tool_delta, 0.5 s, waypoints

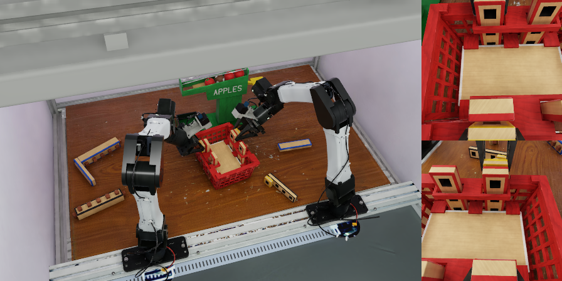R 104 1052 983, -77 51 -37, -43 0 90, 31. L -26 1041 922, 65 70 29, 42 -1 -91, 31. Camera 1164, 1 74 67, 100 -1 0

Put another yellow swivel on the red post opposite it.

R517494509503506497469 L530500505498509509497
